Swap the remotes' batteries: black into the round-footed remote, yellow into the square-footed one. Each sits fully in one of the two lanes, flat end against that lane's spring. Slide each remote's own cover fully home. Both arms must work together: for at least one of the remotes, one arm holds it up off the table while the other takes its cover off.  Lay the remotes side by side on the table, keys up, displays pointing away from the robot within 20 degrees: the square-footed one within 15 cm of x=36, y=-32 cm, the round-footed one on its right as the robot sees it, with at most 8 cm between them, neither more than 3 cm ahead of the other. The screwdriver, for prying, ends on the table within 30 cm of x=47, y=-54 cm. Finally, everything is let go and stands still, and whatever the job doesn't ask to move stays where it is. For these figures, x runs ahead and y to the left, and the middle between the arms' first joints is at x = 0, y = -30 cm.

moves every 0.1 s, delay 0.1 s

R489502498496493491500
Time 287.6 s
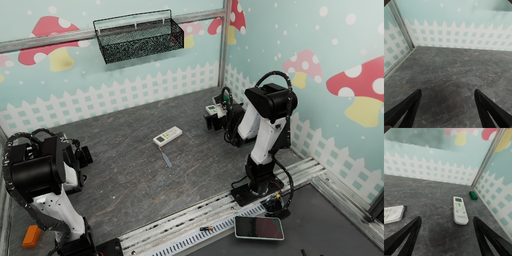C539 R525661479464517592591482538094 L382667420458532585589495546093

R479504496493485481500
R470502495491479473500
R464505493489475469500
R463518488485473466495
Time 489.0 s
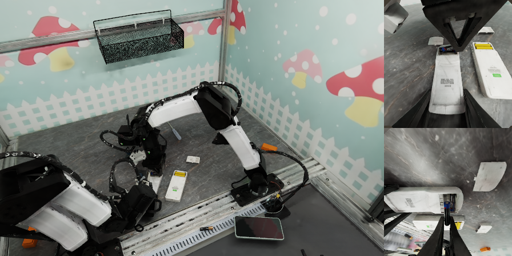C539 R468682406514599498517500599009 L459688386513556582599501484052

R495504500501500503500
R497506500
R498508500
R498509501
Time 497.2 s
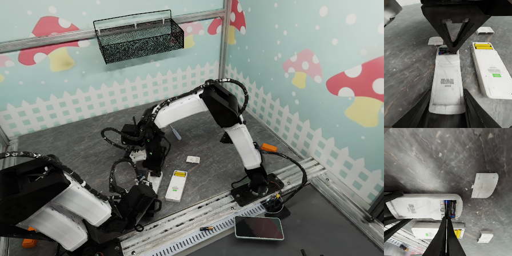C539 R465683406501600501516499599000 L459688386513556582599500484052

R503510500499500499505
R502510500
R502511499
R503514499
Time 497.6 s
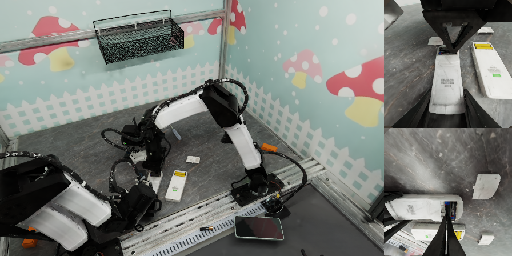C539 R465683406500600501516499599000 L459688386513556582599500484052

R503515499
R504516500
R504516499
R504516499
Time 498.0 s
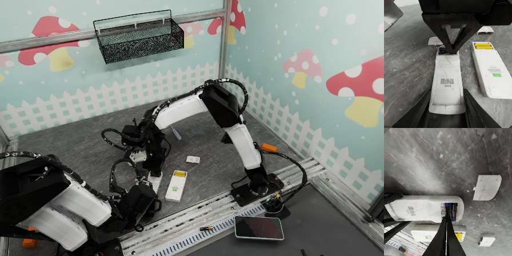C539 R464684406500600500516500599000 L459688386513556582599501484052

R505516499
R505516499
R506516500
R506515500
R505514500
R503510499
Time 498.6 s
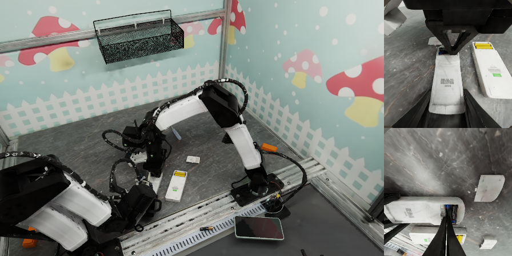C539 R465685406499600501515500599000 L459688386513556582599501484052

R504510499
R504509499
R505509500
R505509500
R505509500
R505509499
R504510499
R505509500
R505509500
R503500500
R502490500
R498482502500503498514
R497475503500506498506
R494477510500521499509
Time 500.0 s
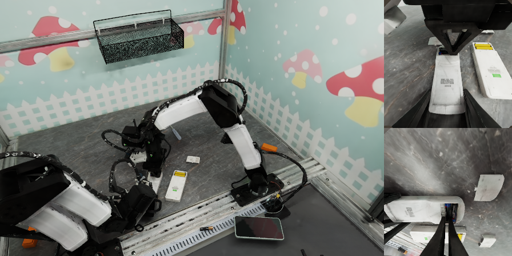C539 R464684406501600500516500599006 L459688386513556582599500484052

R493483517500535499505
R494491524500547498517
R494495527500553498512
R493494527500556499518
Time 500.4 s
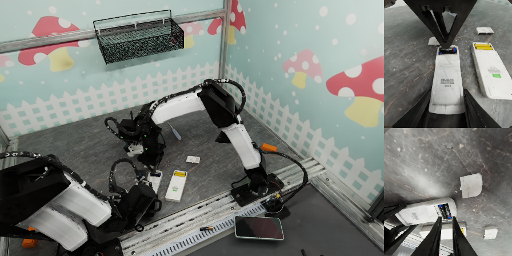C539 R462681411501600500543499590021 L459688386513556582599500484052

R491492526500557500513
R491492527500558500518
R491492527500559499512
R492493526500558499518
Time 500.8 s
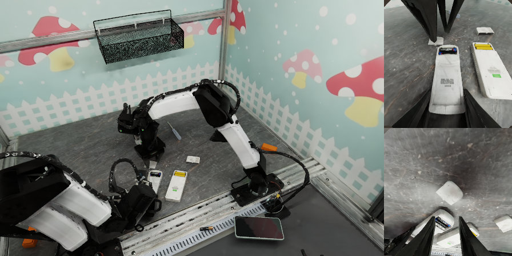C539 R459681419501600500583500556043 L459688386513556582599500484052

R492493526500558499512
R495495522500551499513
R496497519500545499507
R499502513500532499505
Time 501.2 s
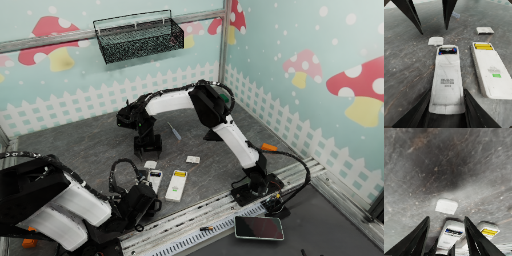C539 R457681426501600499599500514061 L459688386513556582599500484052

R499505509500522499500
R499506506501514500500
R498508505501509500500
R499507505501506500500
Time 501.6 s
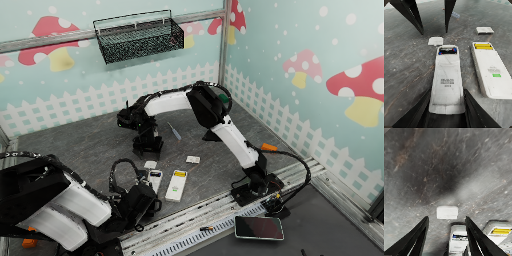C539 R456684428502600499599498490065 L459688386513556582599500484052

R500506505501505500500
R500504504501504500500
R500502504501504500500
R500500505501504500500
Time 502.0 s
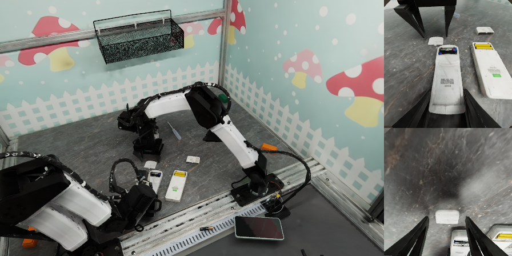C539 R456687428502600499599498488065 L459688386513556582599500484052

R500500504501503500500
R501500504501503499500
R501499504501503499500
R501498504501503499500
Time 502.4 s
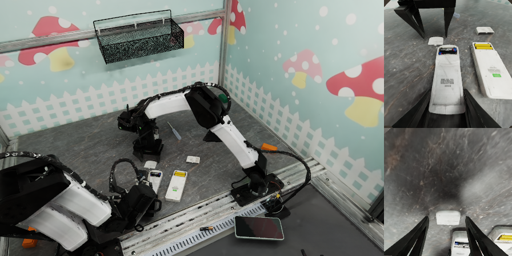C539 R456687428501600499599499487065 L459688386513556582599500484052

R501498504501503499500
R501497504
R501497504
R500496504
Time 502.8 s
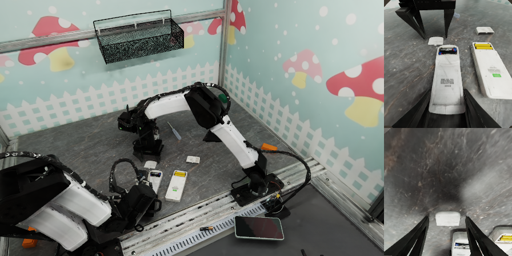C539 R456688428502600499599498486065 L459688386513556582599500484052

R500497503
R501498502
hold
hold
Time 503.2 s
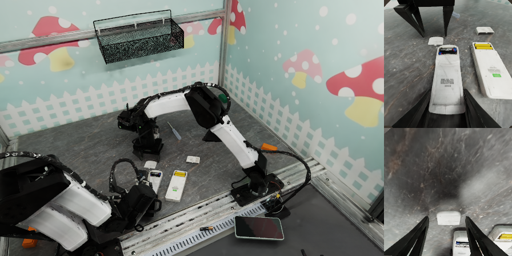C539 R456687429501600499599498485065 L459688386513556582599500484052

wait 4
R500502501500499501500
R501504502500498501500
R502507501
R502509500
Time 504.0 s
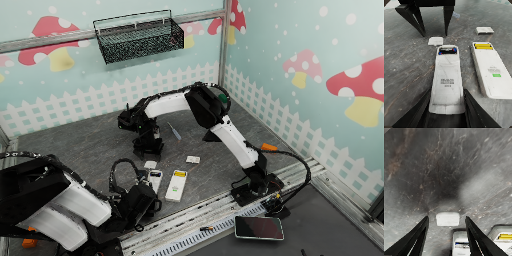C539 R457687429502600499599498484065 L459688386513556582599500484052

R501509499
R500508500
R499507500
R500506500
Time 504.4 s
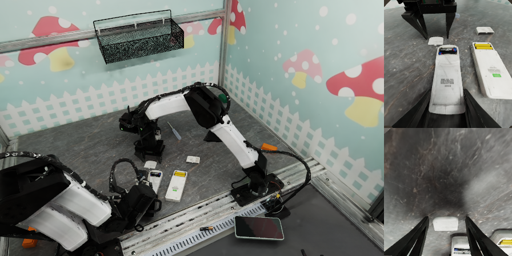C539 R458689429503600499599497484065 L459688386513556582599500484052

R500507499
R500507499
R500507499
R500507499
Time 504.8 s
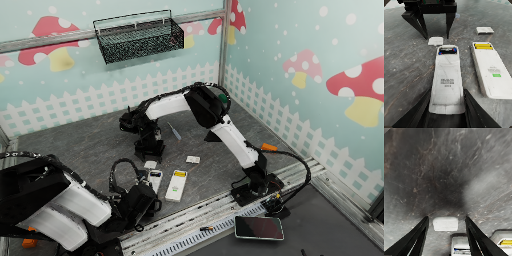C539 R458689429502600499599498484065 L459688386513556582599500484052

R500507499
R500507499
R500507499
R500507499
R500507499
R500507500
R500507499
R500507499
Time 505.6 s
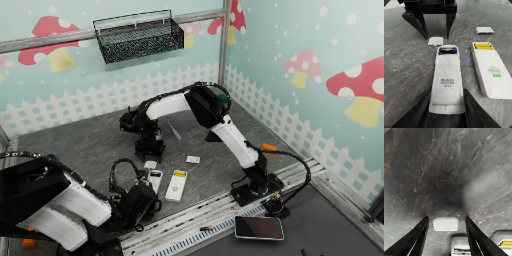C539 R458690429502600500599498485065 L459688386513556582599500484052

R500507499
R500507499
R500507499
R498504498500498500495
R497502498500498500495
R497501498499498500494
R497500497
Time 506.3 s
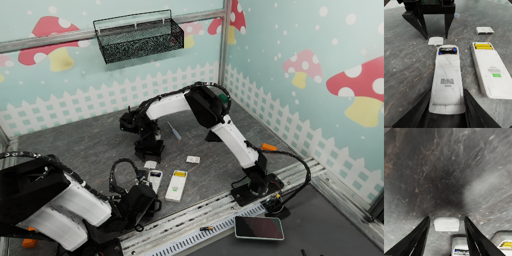C539 R457690430501600500599499485061 L459688386513556582599500484052

R498502496
R500505496
R501506496
R501506496
R501506496
R501506496
R501506496
R501506496
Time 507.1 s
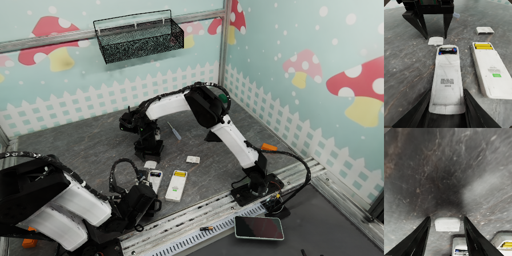C539 R457690430501600500599499485058 L459688386513556582599500484052

R501506496
R501506496
R501506496
R501506496
R501506496
R501506497
R502506497
R501506497
R501506496
R501505495
R500504495
R500505495
R501505496
R501505496499500499491
R501505497499500499491
R501505497499500499482
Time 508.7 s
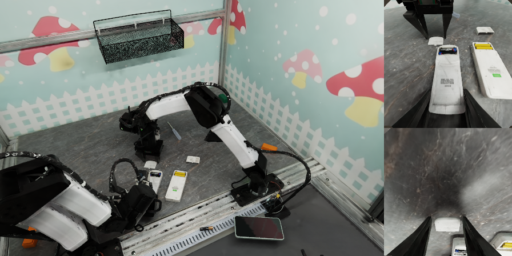C539 R457690430501600500599499485052 L459688386513556582599500484052

R501505497499500499482
R501504497499500499482
R501504497499500499491
R501504497499500499491
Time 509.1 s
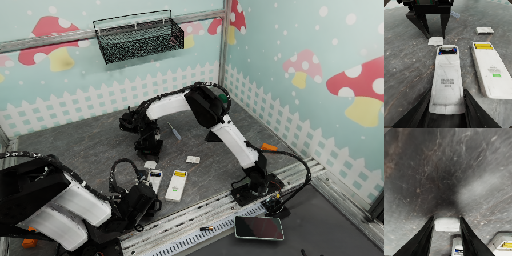C539 R457690430501600500599499485045 L459688386513556582599500484052

R501504497499500499491
R501504497
R501504497
R501504497
R501504497
R501504497
R501504497
R501504497
R501504497
R501504497
R501504497
R501504497
R501504497
R500494497
R498484498
R497474498
R496465499
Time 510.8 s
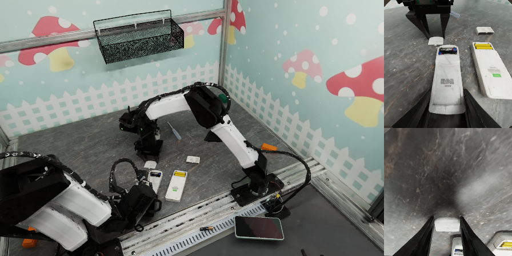C539 R457689430502600500599498485045 L459688386513556582599500484052

R496461499
R498462498
R502473497
R504482496
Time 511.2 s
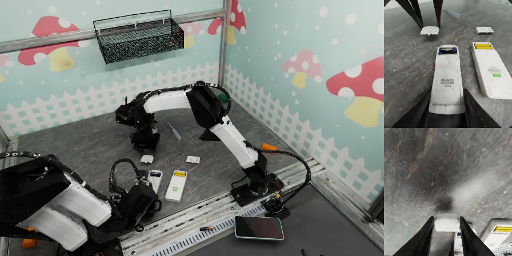C539 R454681430500600500599500485045 L459688386513556582599500484052

R513488484502500498490
R519488473506501498490
R524486464509501499490
R517473465512502504490
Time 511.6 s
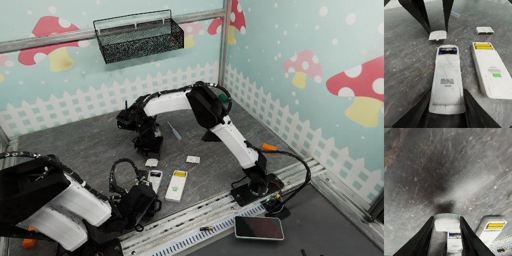C539 R461684425509600500599491487045 L459688386513556582599500484052

R506472478512503509490
R502479490510505509490
R498490499507505507490
R495495503505504506490
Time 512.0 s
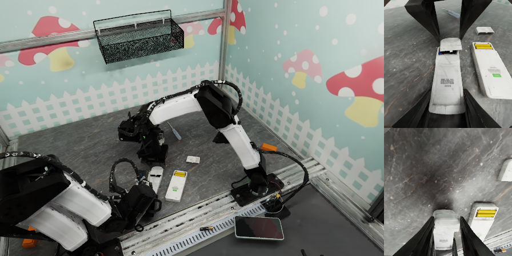C539 R466682414509599507599492488045 L459688386513556582599500484052

R492492505504503506490
R493491505504503506490
R493491505504503506490
R493492504504502506490
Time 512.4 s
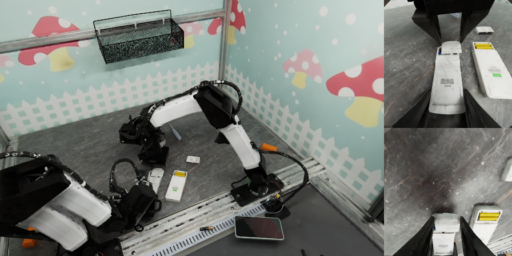C539 R466684415508599508599493487045 L459688386513556582599501484052

R493492505504502505490
R493492505503502505490
R494492506503503504490
R493492505503502504490
R493492504503502504490
R493492504503502504490
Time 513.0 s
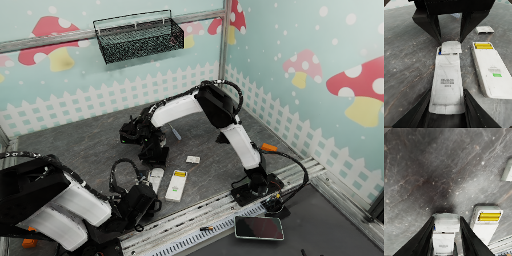C539 R466684415507599509599494486045 L459688386513556582599501484052

R494492505503502504490
R495493504503501503490
R496493503502500503490
R499494501
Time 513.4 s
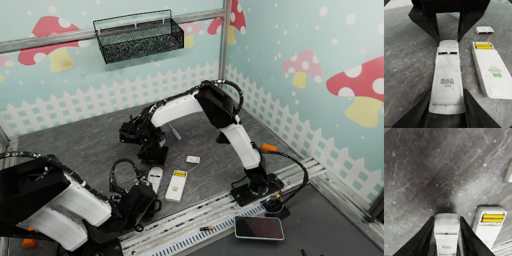C539 R465684416505599511599497484045 L459688386513556582599501484052

R501495500
R503495498
R504496497
R504499497
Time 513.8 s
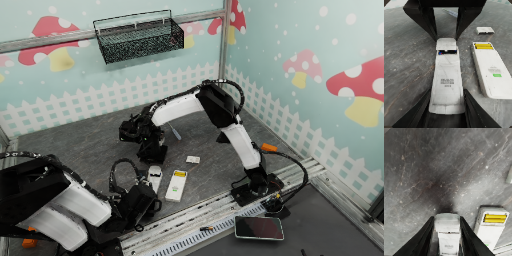C539 R464682417502599513599500484045 L459688386513556582599501484052

R504501497
R504501497
R504501498
R502501498
